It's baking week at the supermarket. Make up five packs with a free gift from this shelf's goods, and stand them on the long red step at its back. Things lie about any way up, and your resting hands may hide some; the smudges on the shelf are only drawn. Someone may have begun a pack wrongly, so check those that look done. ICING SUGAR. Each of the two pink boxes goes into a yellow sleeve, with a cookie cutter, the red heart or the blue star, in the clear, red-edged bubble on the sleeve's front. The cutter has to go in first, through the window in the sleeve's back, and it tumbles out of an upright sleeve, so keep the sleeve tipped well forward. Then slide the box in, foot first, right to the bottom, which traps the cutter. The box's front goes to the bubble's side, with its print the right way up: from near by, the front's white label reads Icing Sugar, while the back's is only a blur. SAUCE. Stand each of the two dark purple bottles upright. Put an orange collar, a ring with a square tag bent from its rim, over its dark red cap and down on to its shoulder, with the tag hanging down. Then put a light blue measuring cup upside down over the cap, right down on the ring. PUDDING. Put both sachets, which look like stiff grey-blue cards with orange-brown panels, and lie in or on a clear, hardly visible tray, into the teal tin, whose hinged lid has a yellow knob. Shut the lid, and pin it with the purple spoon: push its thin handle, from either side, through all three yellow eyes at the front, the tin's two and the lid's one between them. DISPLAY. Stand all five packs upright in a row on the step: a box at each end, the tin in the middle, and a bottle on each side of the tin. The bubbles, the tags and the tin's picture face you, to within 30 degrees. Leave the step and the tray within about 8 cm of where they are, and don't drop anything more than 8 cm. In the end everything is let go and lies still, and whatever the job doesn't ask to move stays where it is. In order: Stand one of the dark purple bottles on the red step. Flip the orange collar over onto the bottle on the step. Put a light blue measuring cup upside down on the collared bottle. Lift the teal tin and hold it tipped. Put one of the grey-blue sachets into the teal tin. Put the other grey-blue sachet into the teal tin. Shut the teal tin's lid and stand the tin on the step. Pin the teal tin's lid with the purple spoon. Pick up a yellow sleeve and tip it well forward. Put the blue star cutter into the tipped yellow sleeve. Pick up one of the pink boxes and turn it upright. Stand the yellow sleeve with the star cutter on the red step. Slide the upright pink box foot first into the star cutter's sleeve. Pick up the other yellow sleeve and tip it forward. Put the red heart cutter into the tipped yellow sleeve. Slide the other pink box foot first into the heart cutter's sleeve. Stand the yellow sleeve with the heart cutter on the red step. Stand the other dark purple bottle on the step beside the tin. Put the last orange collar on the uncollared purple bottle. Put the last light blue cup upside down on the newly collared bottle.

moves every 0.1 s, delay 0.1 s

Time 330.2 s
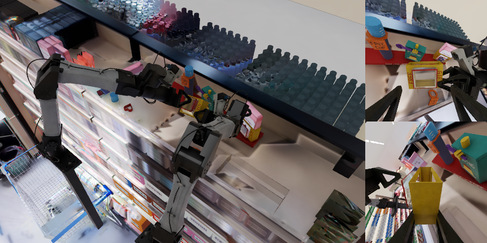C549 R516718442439538569569568524036 L501701448575556535561463430091

R498502500501499498490 L463521514498504511500
R496504501504499495490 L463521520498505511500
R494505501507498492490 L464517519498506510500
R491507501508497490490 L463518518498507511500
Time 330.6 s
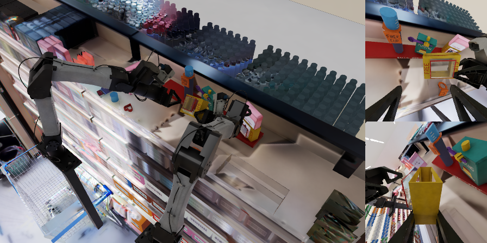C549 R516718443440537571573562529036 L488709456566568532564471428091

R491506501505497493490 L473514511498506507500
R491506502506497492490 L474514511498506507500
R492506503508497491490 L470517512498506509500
R491507503509497489490 L463520518498505511500
